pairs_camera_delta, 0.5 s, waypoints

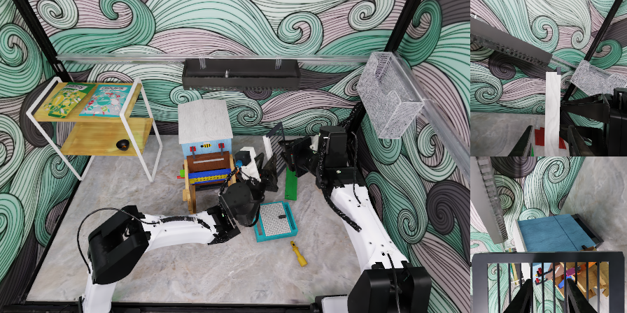R 142 -23 790, -50 -30 81, 24 86 46, 34. L 92 2 753, 40 -80 45, 81 7 -59, 36. Camera 885, 0 -65 -76

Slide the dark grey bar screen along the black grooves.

R: position x=+0 y=+0 z=+0 rotation rx=+0.2 ry=+0.1 rz=-0.1 grip=-34 | L: position x=+6 y=+4 z=+5 rotation rx=-0.9 ry=-1.1 rz=+2.3 grip=+1
